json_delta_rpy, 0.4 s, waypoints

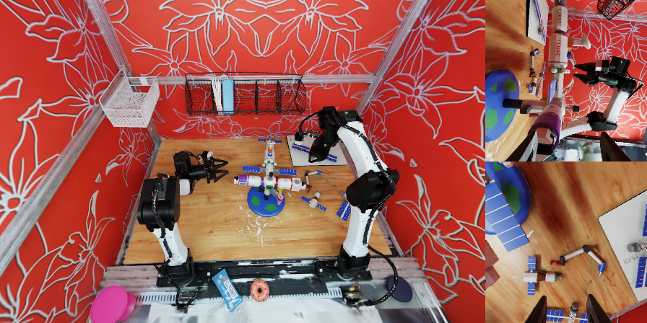R 406 -231 216, 15 16 -98, 87 -49 5, 38. L 383 152 183, 22 -98 -3, 8 -2 100, 59. Camera -148 96 863, 64 -2 -77, -3 -100 1

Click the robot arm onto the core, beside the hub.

{"right": {"position": {"x": 40.0, "y": -83.1, "z": -68.2}, "rotation": {"roll": -7.4, "pitch": 6.5, "yaw": -6.6}, "grip": 0.42}, "left": {"position": {"x": 40.0, "y": -4.3, "z": 30.0}, "rotation": {"roll": 9.9, "pitch": -4.5, "yaw": 7.6}, "grip": 0.64}}
